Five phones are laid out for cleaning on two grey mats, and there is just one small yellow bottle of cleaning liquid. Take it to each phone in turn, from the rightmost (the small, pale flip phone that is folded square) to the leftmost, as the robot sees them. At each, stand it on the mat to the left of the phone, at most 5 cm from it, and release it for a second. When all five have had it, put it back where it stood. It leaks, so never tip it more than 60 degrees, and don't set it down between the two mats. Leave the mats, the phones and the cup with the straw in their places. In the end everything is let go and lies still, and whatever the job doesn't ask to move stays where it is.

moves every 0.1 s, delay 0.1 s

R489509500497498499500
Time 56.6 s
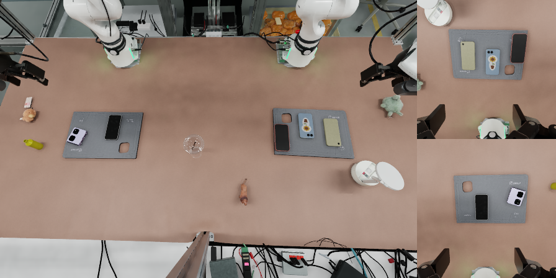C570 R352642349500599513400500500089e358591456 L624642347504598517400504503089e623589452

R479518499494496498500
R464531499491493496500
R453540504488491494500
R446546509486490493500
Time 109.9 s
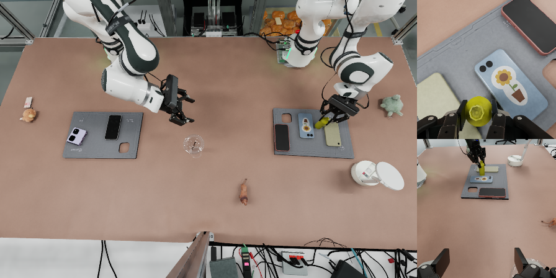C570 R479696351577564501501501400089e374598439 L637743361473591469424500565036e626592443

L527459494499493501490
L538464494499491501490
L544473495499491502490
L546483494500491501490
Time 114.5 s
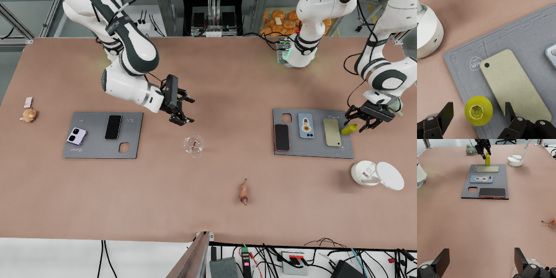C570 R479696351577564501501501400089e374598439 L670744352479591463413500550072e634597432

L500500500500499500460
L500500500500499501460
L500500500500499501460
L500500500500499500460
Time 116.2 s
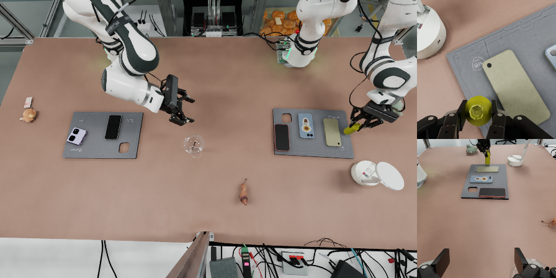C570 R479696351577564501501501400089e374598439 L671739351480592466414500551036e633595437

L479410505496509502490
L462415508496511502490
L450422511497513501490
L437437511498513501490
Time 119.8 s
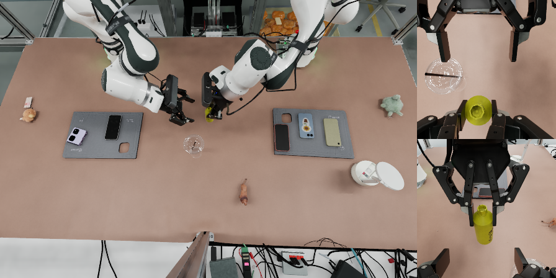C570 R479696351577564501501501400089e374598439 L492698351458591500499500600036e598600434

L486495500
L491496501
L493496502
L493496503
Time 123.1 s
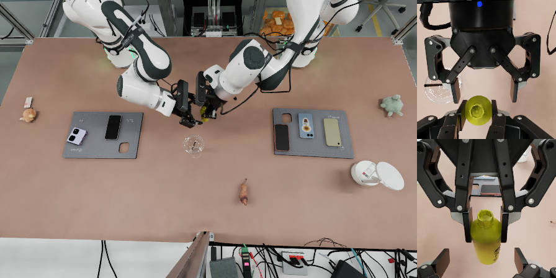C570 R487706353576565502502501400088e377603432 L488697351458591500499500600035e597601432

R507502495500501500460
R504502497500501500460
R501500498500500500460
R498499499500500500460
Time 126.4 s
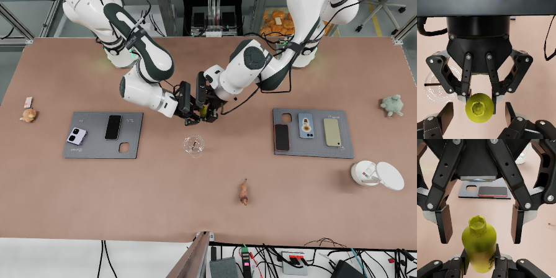C570 R489707352577564501501500400036e378604431 L488697351458591500499499600072e597601432

R471500497 L519482500499501500518
R450500496 L528474501500500500517
R435499496 L534468504500500500505
R423498496500500501490 L531470506
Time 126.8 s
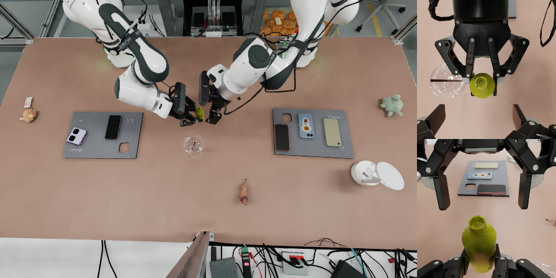C570 R480707350577564500500500400036e375602433 L494692349458591500500501600089e599599434

R418498497500501501490 L526474508
R417497498500504501490 L516484509
R418497499500507500490 L508492508
R420498499500508500490 L503497506
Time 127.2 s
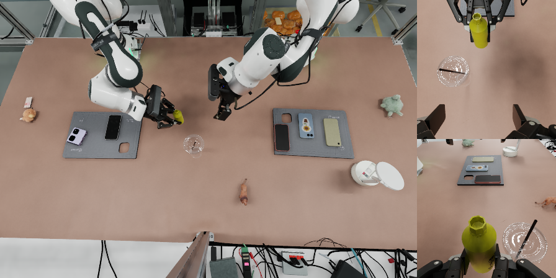C570 R458707348577564498497501400036e369598439 L500686350459591499500501600089e603596439

R420498500499508500490 L501499504
R421498499499508501490 L500498503
R421497498499509500490 L500497502
R422497497500509500490 L501497502
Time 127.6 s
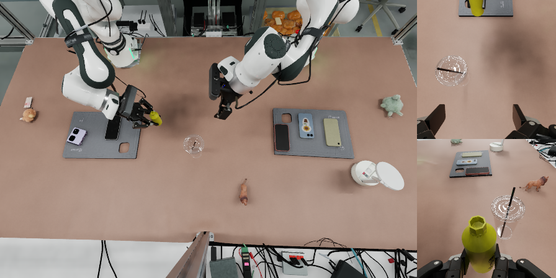C570 R434707346576564490487500401036e365594446 L500686351458591500500500600089e603596439

R422497497500509500490 L501498501
R422497497500509500490 L501499501
R422498497500508500490
R422499497500508500490
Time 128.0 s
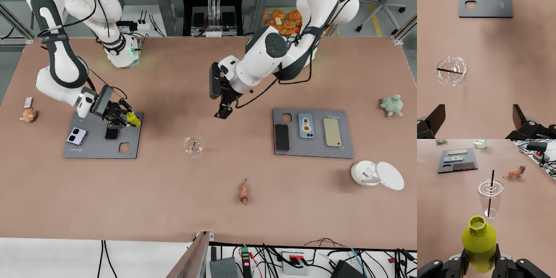C570 R410707344575564481476500403036e361592451 L500686351458591500500500600089e603595440

R422500497500507501490
R421501498500507502490
R421501498501506502490
R421501499501506502490
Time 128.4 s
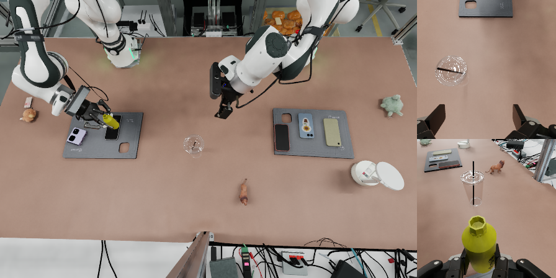C570 R386706342573563472465500406036e357592453 L500686351458591500500500600089e604595440

R421501498501506502490
R421501495501506501490
R420500493501506501490
R419502490501506501490
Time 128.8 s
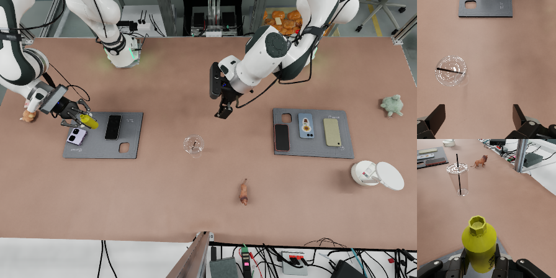C570 R363706342569563465455500411036e353592454 L500686351458591500500500600089e604595440

R418505488502506501490
R418508487502506501490
R417511487502505501490
R417512487503505501490
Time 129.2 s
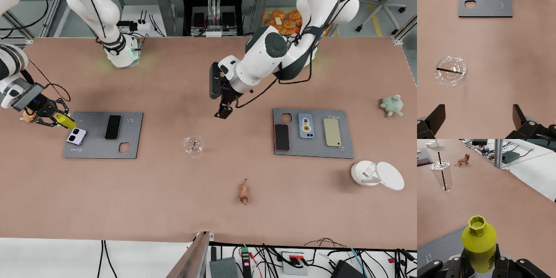C570 R337704340565562456445499417036e347593452 L500686351458591500500500600089e603595440

R416512487503505501490
R415513487503506501490
R415514488503506501490
R415518489504506501490
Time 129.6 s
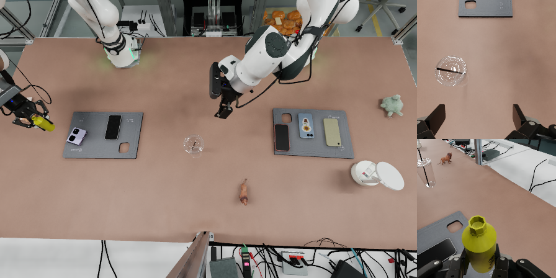C570 R313704338560562449436498423036e340596447 L500686351458591500500500600089e603595440

R416521490504506501490
R417529490504505501490
R419535490505505501490
R423546490505502500490
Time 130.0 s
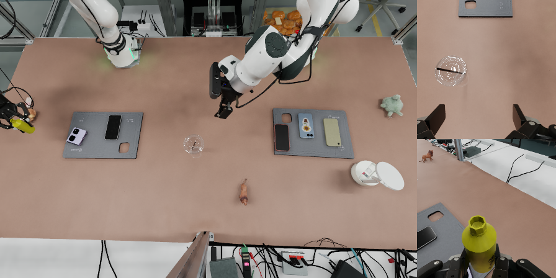C570 R292706336555562444430497428036e332601441 L500686351458591500500500600089e603595440

R427555489504500500490
R438567490504498500490
R447576491503497500490
R462577493503496500490
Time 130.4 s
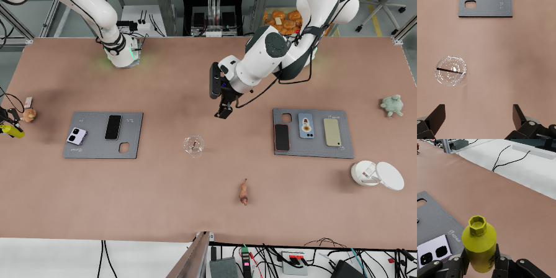C570 R273718335553563443427499431036e321612433 L500686351458591500500500600089e603595440

R473573494502496500490
R483563494501497500490
R489553494
R492544495
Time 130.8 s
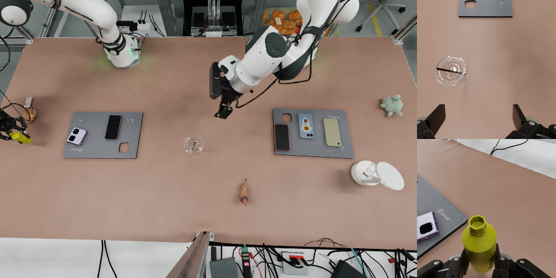C570 R267738335554564445429501430036e312624426 L500686351458591500500500600089e603595440

R493539495
R492535495
R492533496
R492530496
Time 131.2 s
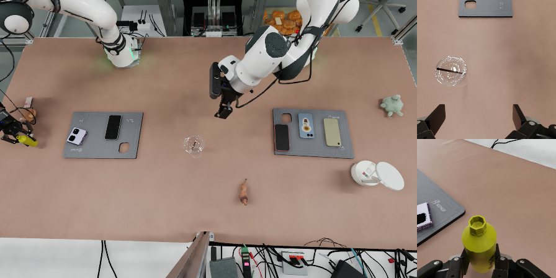C570 R267746334555563446429501429036e309630424 L500686351458591500500500600089e603595440

R493528497
R493525497
R494524497
R494522497
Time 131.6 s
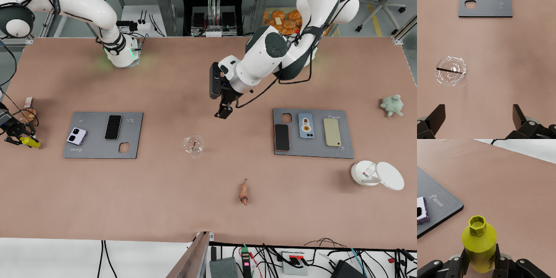C570 R266751334555563446429501429036e308633423 L500686351458591500500500600089e603595440

R494521497
R494520498
R494519498
R494518498
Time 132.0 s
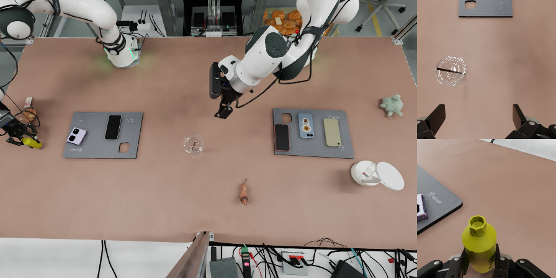C570 R266753334555564446429501429036e308634422 L500686351458591500500500600089e603595440

R494518498
R494517498
R494516498
R494515498
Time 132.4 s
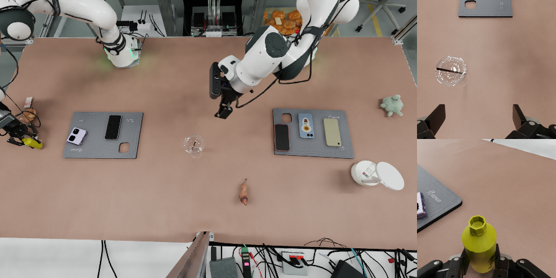C570 R266754334555563446429501429036e307635422 L500686351458591500500500600089e603595440

R494514498
R495513498
R497509499
R498505499
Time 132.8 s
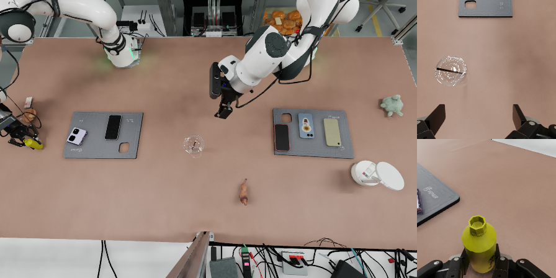C570 R265757333554564445429500429036e306637422 L500686351458591500500500600089e603595440

hold
hold
hold
R502500502
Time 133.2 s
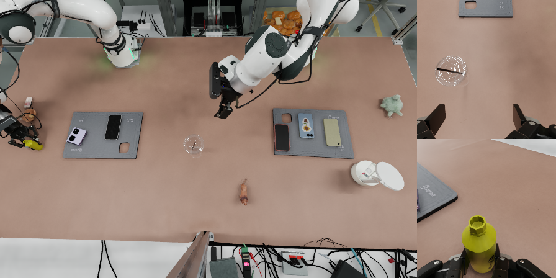C570 R264758333554563445429500429036e305639422 L500686351458591500500500600089e603595440

R501500502
R501500502
R501500502
R501500502
R501500502
R501500502
R501500502
R501500502
R501500502501499500532
R501500502501499500532
R501500502501500500532
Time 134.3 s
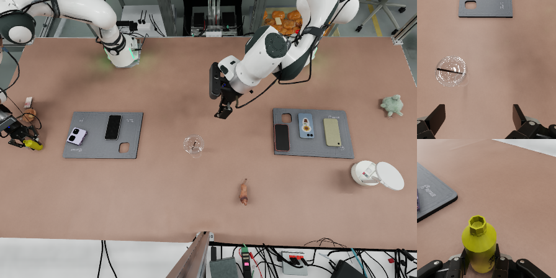C570 R264758333555564445430500429040e305639422 L500686351458591500500500600089e603595440

R501499501501500500525
R501499500501501500512
hold
hold
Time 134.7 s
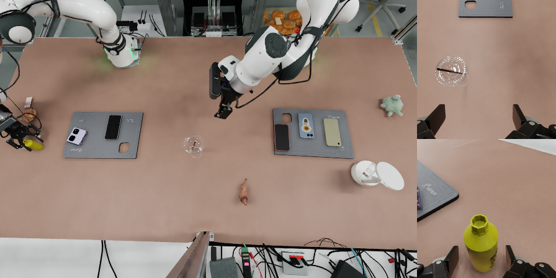C570 R265758333555564446430500429068e306639422 L500686351458591500500500600089e603595440

hold
hold
hold
R500499502
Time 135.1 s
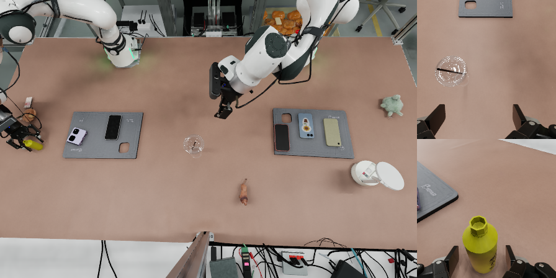C570 R265758333555564446430500429068e306639421 L500686351458591500500500600089e603595440

R500499502
R495492508500500500521
R490484513500500500521
R487470515500500500520
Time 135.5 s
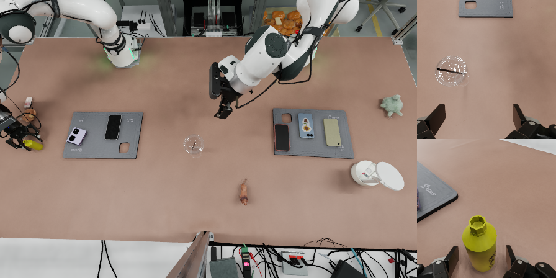C570 R264757334554565446429500429075e306638422 L500686351458591500500500600089e603595440

R488458517499499499508
R492450514
R495448512
R499453510
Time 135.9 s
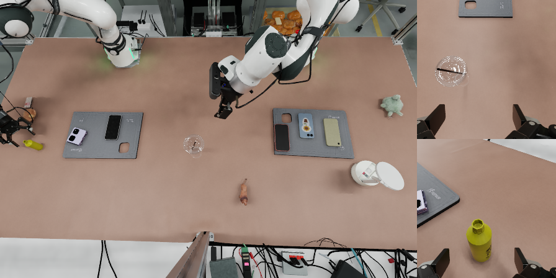C570 R259747337553566446429499430089e307632424 L500686351458591500500500600089e603595440

R501459509
R503469508
R503477507
R503487506
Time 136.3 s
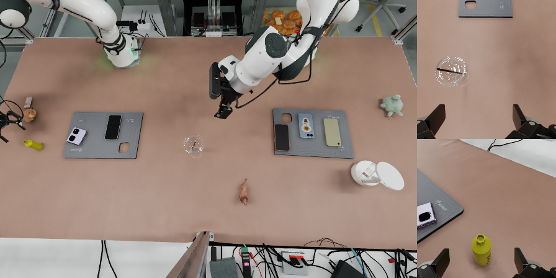C570 R258734338553565445429499430089e309626428 L500686351458591500500500600089e603595440

R503494505
R503498504
R503500504
R501499503
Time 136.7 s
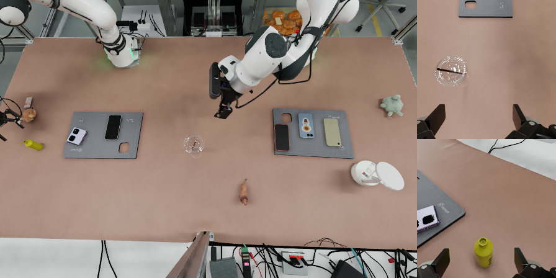C570 R258732339553565446429499430089e310624429 L500686351458591500500500600089e603595440

hold
hold
hold
R500500497
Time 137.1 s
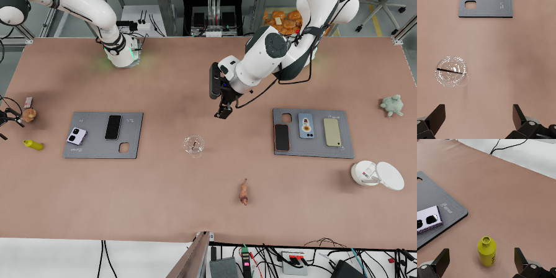C570 R259732340554564446429500429089e310624429 L500686351458591500500500600089e603595440

R500500497
R500500497
R498500498
R497500499
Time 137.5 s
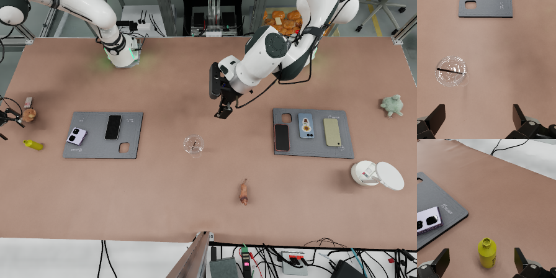C570 R259732340555564446430501429089e310624429 L500686351458591500500500600089e603595440

R497500499
R498501499
R498501498
R499501499
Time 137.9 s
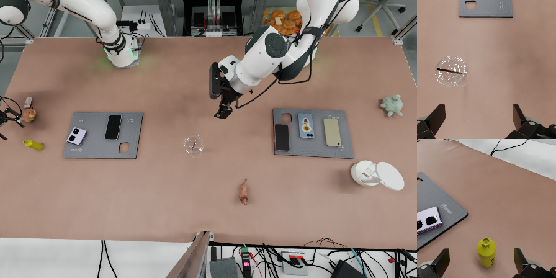C570 R259731339555564446430500429089e309624429 L500686351458591500500500600089e603595440

R499502499
R499502499
R499502499
R499502499
R499502499
R499502500
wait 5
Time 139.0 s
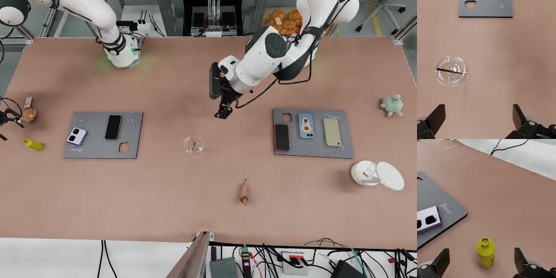C570 R259732339555564446430500429089e309625429 L500686351458591500500500600089e603595440

hold
hold
hold
hold
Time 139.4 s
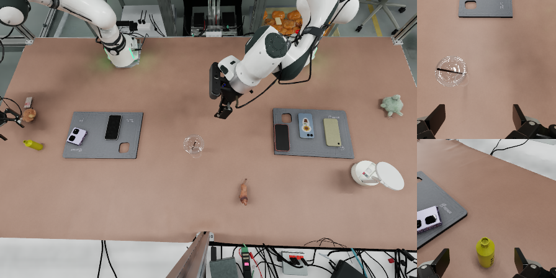C570 R258732339555564446430500429089e309625429 L500686351458591500500500600089e603595440

hold
hold
hold
hold
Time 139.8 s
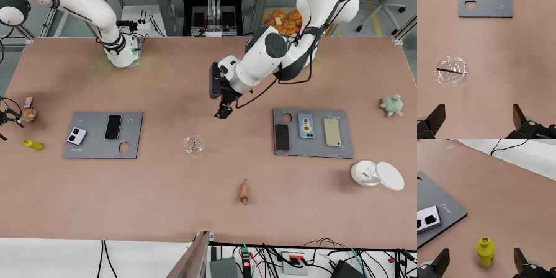C570 R258732339554564446430500429089e309625429 L500686351458591500500500600089e603595440

hold
hold
